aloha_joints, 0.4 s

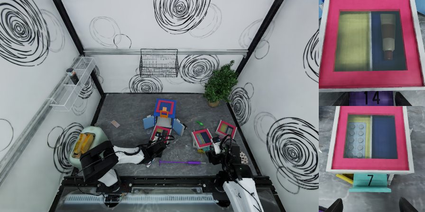R joints -3 21 18 -49 -11 -13, 174 -281 75, 63 15 -76, 24 -97 0, 70. L joints -59 89 32 0 -24 -33, 236 59 28, 61 -20 -76, -29 -96 2, 56. Camera -126 52 888, 64 0 -77, 0 -100 1
[-1.036, 1.547, 0.566, 0.007, -0.422, -0.582, 0.59, -0.045, 0.359, 0.317, -0.851, -0.196, -0.226, 0.74]

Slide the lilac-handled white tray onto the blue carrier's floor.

[-1.036, 1.547, 0.566, 0.007, -0.422, -0.582, 0.44, -0.048, 0.364, 0.321, -0.807, -0.202, -0.220, 0.74]
